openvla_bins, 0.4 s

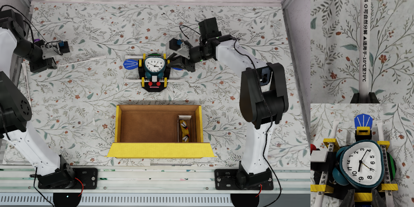R 57 -157 897, -83 16 53, 2 -95 32, 24. L -374 -142 867, 25 21 95, 27 93 -27, 10. Camera 867, 1 -31 -95

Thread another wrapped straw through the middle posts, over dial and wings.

128 128 128 128 128 128 42 147 122 149 130 140 154 19
